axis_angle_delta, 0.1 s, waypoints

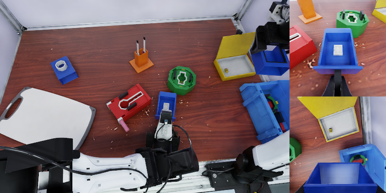R 332 -405 215, 15 -7 -99, -19 -98 4, 72. L 177 -76 48, 84 -25 -48, -26 -96 4, 10. Camera 10 11 617, 44 -5 -90, -9 -100 0

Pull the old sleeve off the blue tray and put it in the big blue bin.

right position: -3.4 -4.9 -1.3; rotation: 0.09 -0.57 0.82 5.1; gripper: 6.1
left position: 0.2 -0.3 -0.5; rotation: 0.12 0.62 -0.78 0.5; gripper: 0.0
